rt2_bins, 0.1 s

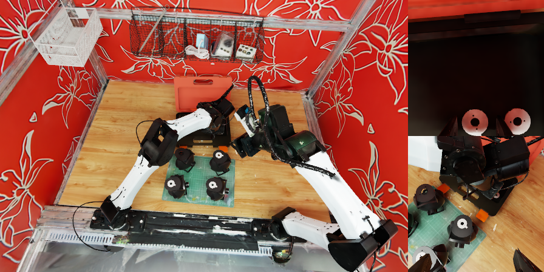R 246 -131 271, 51 44 -74, 65 -76 0, 78. L 444 -38 25, 41 -2 -91, -2 -100 1, 37. Camera -153 -9 897, 54 1 -84, 6 -100 2

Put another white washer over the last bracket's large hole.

0 128 128 128 128 128 128 49 128 128 128 128 128 128 154
